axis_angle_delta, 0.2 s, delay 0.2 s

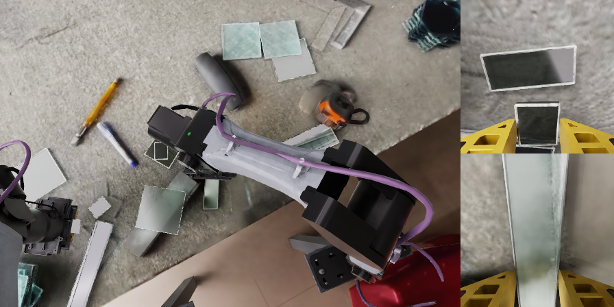R 278 -11 17, -2 -1 -100, -41 -91 1, 28. L 269 301 33, 1 0 -100, 88 -47 1, 27. Camera 149 -1 755, 19 -7 -98, -36 -93 0

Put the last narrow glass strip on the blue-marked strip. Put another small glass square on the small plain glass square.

right position: -1.5 -8.2 5.4; rotation: 0.01 -0.03 -1.00 26.3; gripper: 0.0
left position: 3.5 -10.0 3.6; rotation: 0.02 0.32 -0.95 8.4; gripper: 0.0
